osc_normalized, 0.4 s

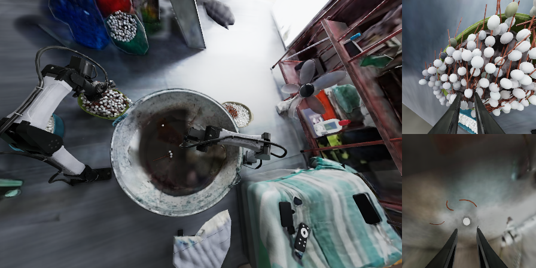R 112 -150 113, -4 1 -100, 95 -30 -4, 28. L 437 425 162, 29 16 -94, -84 -44 -33, 22. Camera 0 0 850, 24 -21 -95, -10 -98 19

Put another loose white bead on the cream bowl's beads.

[0.000, 0.000, 0.000, 0.000, 0.000, 0.000, 0.38, 0.002, 0.000, 0.001, -0.001, -0.004, 0.000, 0.51]
